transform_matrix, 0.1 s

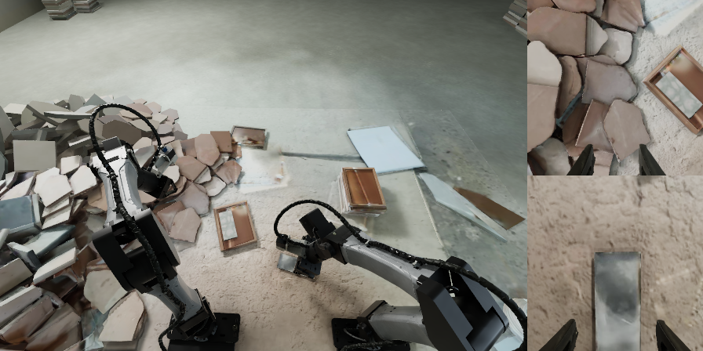R 186 -44 54, 9 37 -92, 96 -27 -1, 67. L 349 374 208, 45 -23 -87, -43 -90 1, 39. Camera -101 43 824, 64 4 -77, 4 -100 -2
right matrix: 0.259 0.961 0.093 0.186 0.887 -0.274 0.371 -0.044 0.382 -0.014 -0.924 0.054; gripper: 0.067
left matrix: 0.783 -0.432 0.447 0.349 -0.369 -0.902 -0.226 0.374 0.500 0.012 -0.866 0.208; gripper: 0.039

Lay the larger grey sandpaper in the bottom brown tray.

right matrix: 0.239 0.967 0.090 0.182 0.889 -0.255 0.380 -0.047 0.390 -0.011 -0.921 0.049; gripper: 0.069
left matrix: 0.784 -0.431 0.446 0.349 -0.369 -0.902 -0.224 0.374 0.499 0.012 -0.867 0.207; gripper: 0.040
